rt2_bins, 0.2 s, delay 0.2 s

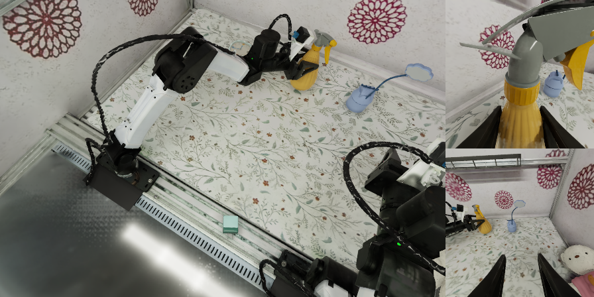R 264 -299 253, 97 1 -24, 1 -100 -2, 47. L 584 -25 112, 66 -74 -10, -74 -67 0, 57. Camera -84 -85 694, 38 22 -90, 51 -86 0

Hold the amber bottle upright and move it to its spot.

0 128 128 128 128 128 128 125 128 128 128 128 127 128 129
